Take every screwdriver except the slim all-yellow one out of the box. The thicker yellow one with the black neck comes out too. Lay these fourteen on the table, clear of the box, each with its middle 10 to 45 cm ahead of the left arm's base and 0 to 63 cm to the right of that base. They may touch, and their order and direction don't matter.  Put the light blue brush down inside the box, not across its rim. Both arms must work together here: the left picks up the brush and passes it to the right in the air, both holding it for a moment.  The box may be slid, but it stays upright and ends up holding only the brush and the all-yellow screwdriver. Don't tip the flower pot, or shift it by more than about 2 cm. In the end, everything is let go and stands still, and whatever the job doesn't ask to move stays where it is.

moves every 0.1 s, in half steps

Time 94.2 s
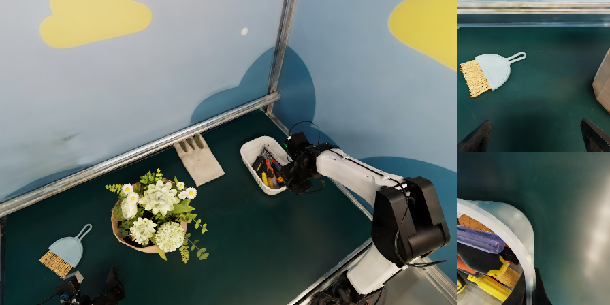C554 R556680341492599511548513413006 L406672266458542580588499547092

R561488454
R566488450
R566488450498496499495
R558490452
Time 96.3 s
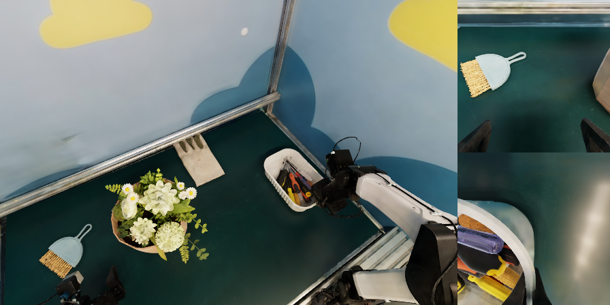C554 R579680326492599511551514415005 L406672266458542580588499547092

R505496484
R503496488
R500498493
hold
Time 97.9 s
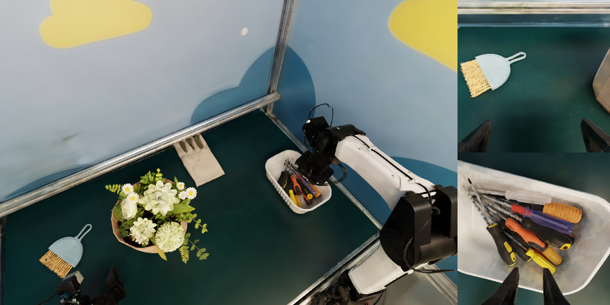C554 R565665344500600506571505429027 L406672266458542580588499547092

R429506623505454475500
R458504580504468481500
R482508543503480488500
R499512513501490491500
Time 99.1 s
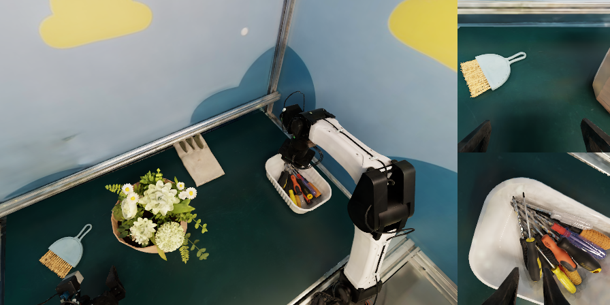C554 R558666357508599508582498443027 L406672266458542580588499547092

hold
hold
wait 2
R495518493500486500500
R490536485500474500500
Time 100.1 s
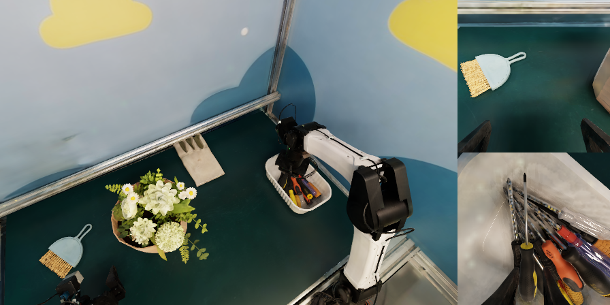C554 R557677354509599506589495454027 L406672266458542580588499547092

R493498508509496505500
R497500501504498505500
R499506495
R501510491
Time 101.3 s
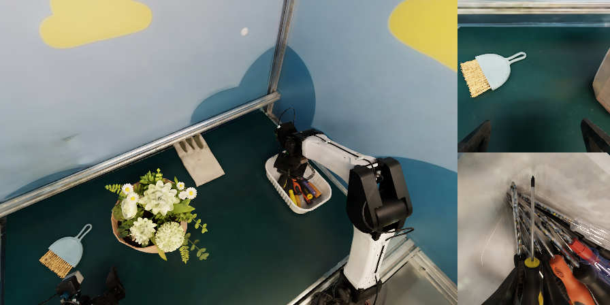C554 R557682356507599511589499455027 L406672266458542580588499547092

R501512487496500500495
R501512487495500501495
R501512487495500501490
R501512487495500501490
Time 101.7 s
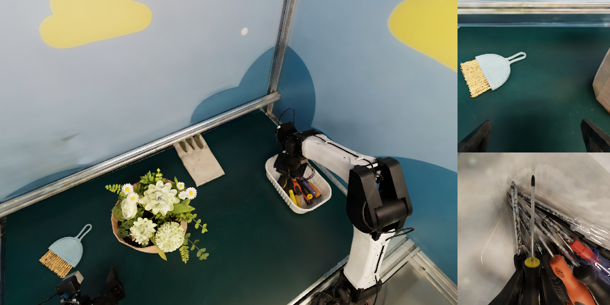C554 R557683356507599511589498455019 L406672266458542580588499547092

R502490489496500500490
R499466490497500501492
R500424493497500501495
R499386495499500502495
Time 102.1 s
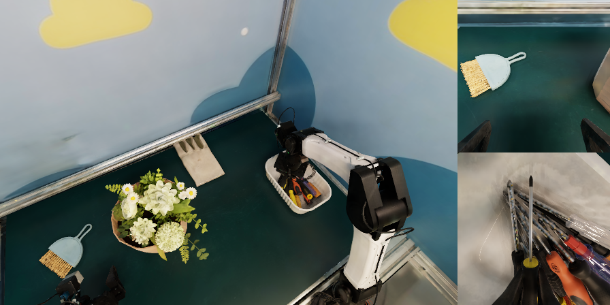C554 R557680355508599509589497455016 L406672266458542580588499547092

R490368485501486503505
R486372469501470503500
R477408436499438502500
R467436421499412502500
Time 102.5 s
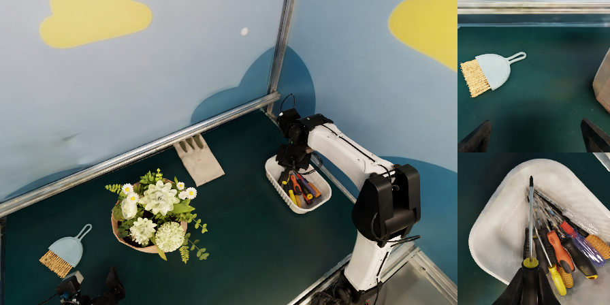C554 R554665352505599511596498471016 L406672266458542580588499547092

R459462411499394502500
R453476413499386502500
R453480422501384503500
R452480426504382505500
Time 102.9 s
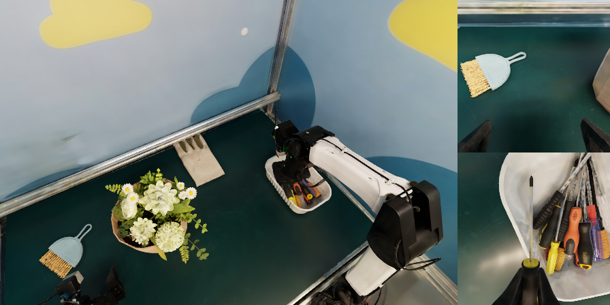C554 R547664337501600507597497525016 L406672266458542580588499547092

R466478455508416507500
R479476481508448507500
R488476500508476507500
R494480503506488506500
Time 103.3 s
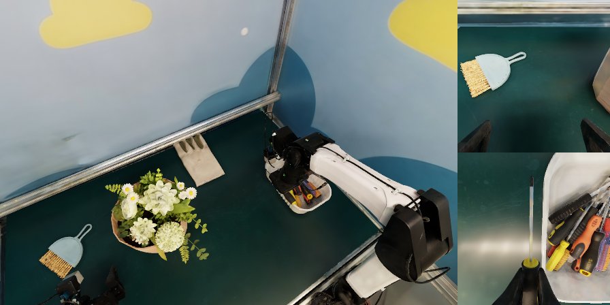C554 R545664333499600507587497550016 L406672266458542580588499547092

R494480503506494506500
R494480503505496507500
R494480503505498507500
R496482502506500506500
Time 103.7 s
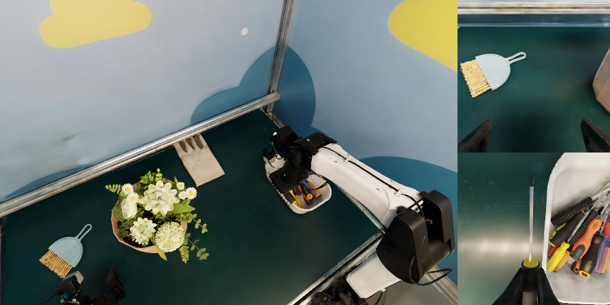C554 R544663333497600508585498552016 L406672266458542580588499547092

R498486503
R500494504
hold
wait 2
R468506488498502503500
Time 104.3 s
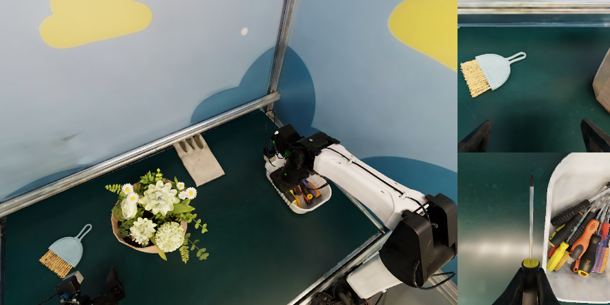C554 R544661333495599510585499552016 L406672266458542580588499547092

R436510475499502506500
R392516456498504511500
R364522444496504514500
R352530440495508516500
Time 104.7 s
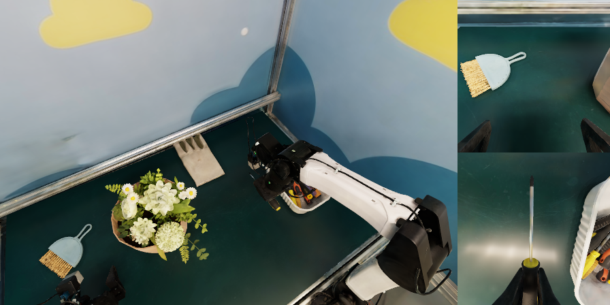C554 R530661327491599511584502555016 L406672266458542580588499547092

R350536443494512515500
R349536450494516518500
R347534453496516519500
R381560466498516515500
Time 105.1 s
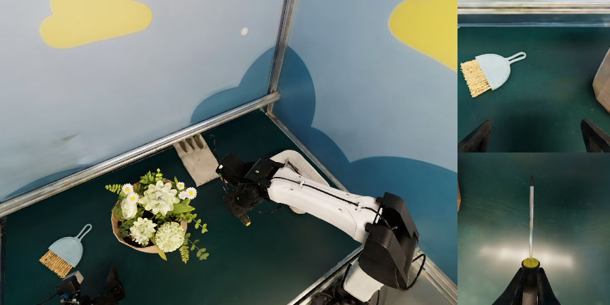C554 R504667315482598509583510554016 L406672266458542580588499547092

R415588479498514511500
R457608494499514506500
R483620502499510502500
R493606505500508500500
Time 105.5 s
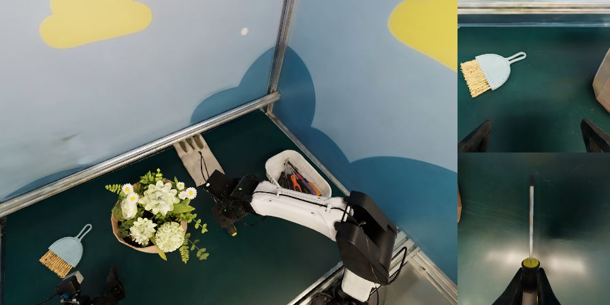C554 R497681312479598508585514551016 L406672266458542580588499547092

R492586509
R492554509
R496536507
R500526504
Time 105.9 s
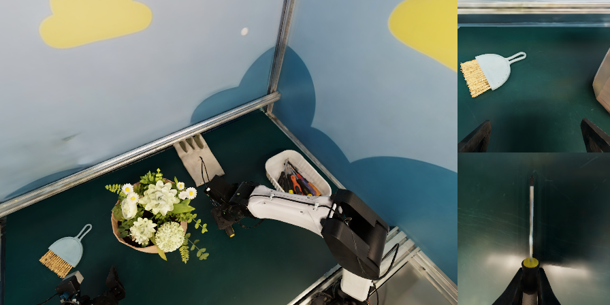C554 R495686313477597509585515550016 L406672266458542580588499547092

R504526500
R510528499499502495514
R511528497499502495510
R511488497497502494506
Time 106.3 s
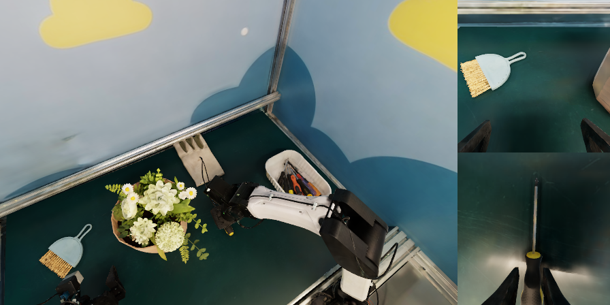C554 R495687314476597510585516550027 L406672266458542580588499547092

R508444498499502495500
R509382505
R508332509
R550340541501518498495
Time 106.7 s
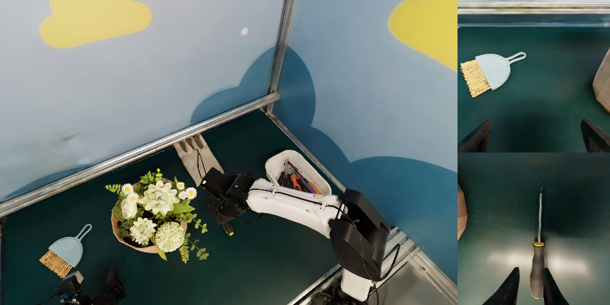C554 R494674315478597509586515549025 L406672266458542580588499547092

R598372566498538492495
R646438591493554484490
R663482598489560480492
R655494599492560482500
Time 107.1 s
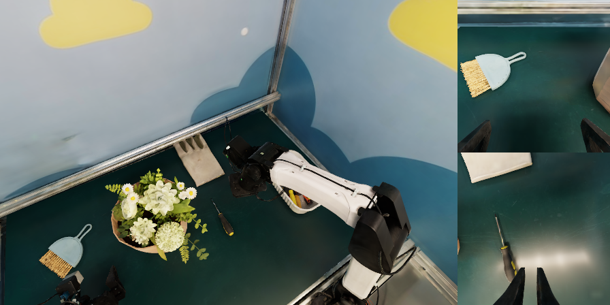C554 R513665331485598512597512523015 L406672266458542580588499547092

R644494599493560484500
R637494602495560485500
R634500608495560485500
R638504605495560485500
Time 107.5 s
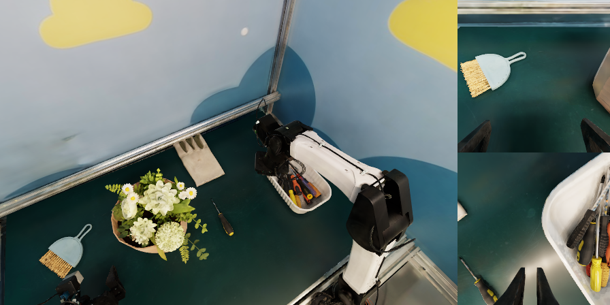C554 R535665350494599513599507489015 L406672266458542580588499547092

R639506603493560484500
R624502590493552484500
R607500575494546487500
R568498535494528490500
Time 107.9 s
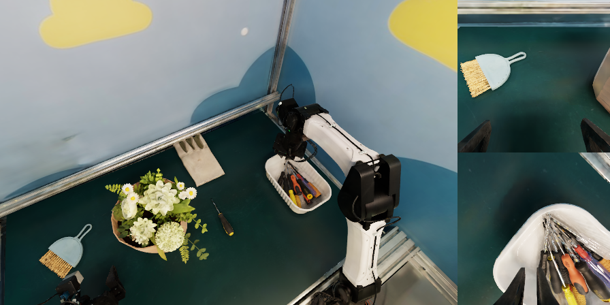C554 R554667367502599512592503462015 L406672266458542580588499547092

R536494505493514492500
R516492488495504493500
R503490490496500495500
R503492495
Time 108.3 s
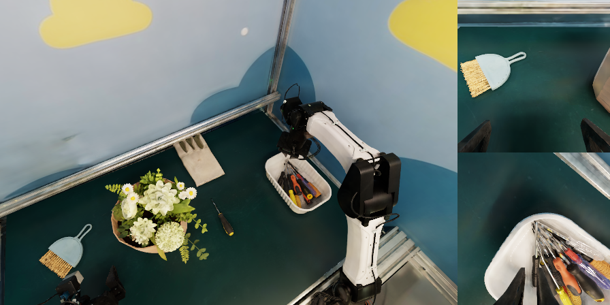C554 R557667367504599510591501458015 L406672266458542580588499547092

R503492495
R502494497
R500500496
hold
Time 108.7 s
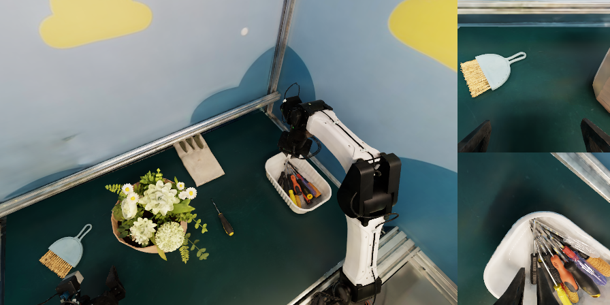C554 R558666367506599510591499458015 L406672266458542580588499547092

hold
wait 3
R503520502
R507542504
R508564502
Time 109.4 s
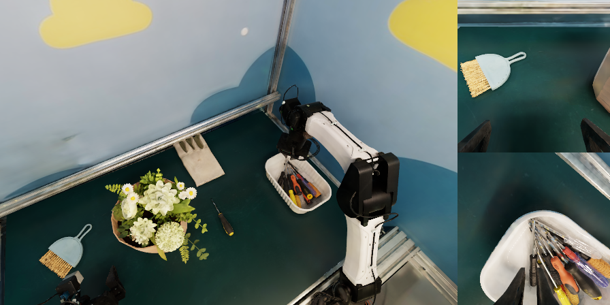C554 R558669366506599508591498458014 L406672266458542580588499547092

R508574502
R506564506
R504554509
R501546510
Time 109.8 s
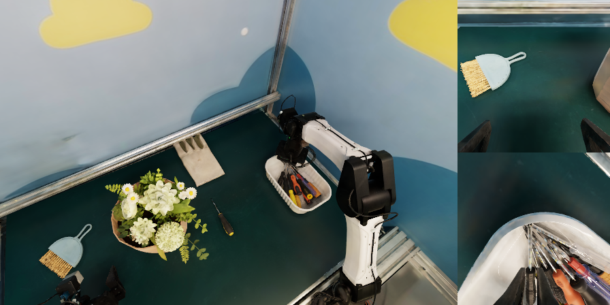C554 R558677365507600507591497458014 L406672266458542580588499547092

R500542507
R502544504
R505544503
R505534503
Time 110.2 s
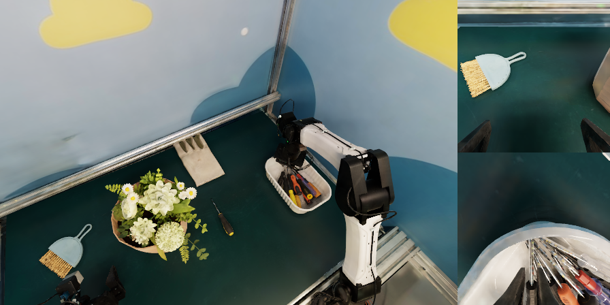C554 R558683366506599508591498458014 L406672266458542580588499547092

R503522502
R505514499
R506512497
R507512495
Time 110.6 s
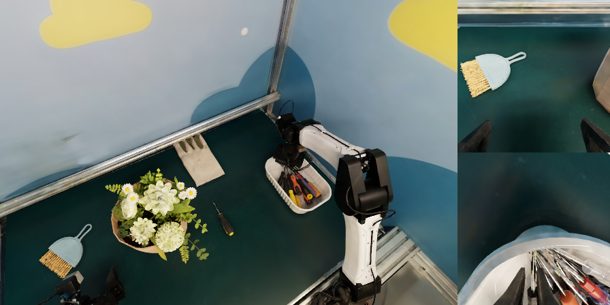C554 R558684367506599509591498458014 L406672266458542580588499547092

R507510495
R505508496
hold
hold
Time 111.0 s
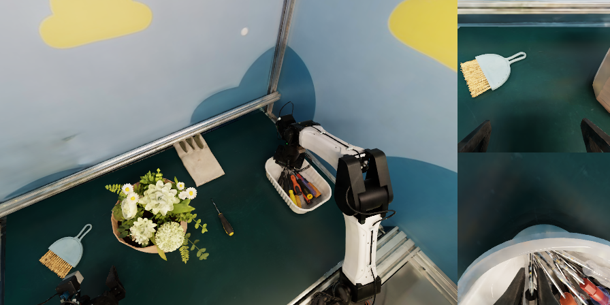C554 R558686366506599509591498458014 L406672266458542580588499547092

R500500500500500500494
R500498500500500500494
R500498500500500500491
R500498500500500500493
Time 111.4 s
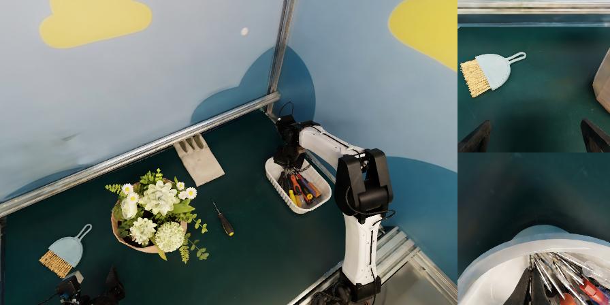C554 R558686366506599509591498458004 L406672266458542580588499547092

R498476499
R498454499
R499412502
R498372503
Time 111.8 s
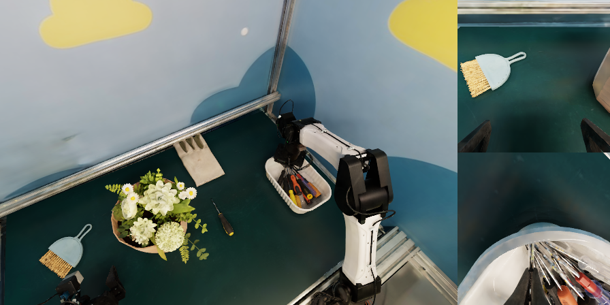C554 R558681367507599508591497459003 L406672266458542580588499547092

R492358486503488502497
R486362460502476501497
R473400415500442500497
R457432383500414500497
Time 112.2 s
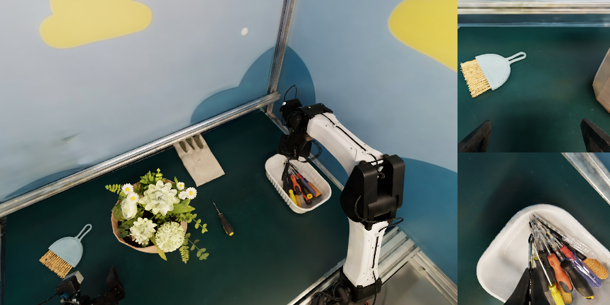C554 R557666362506599510596497472003 L406672266458542580588499547092

R439460361499390502497
R431474368501380503497
R434478390505384507497
R438480404507390508497
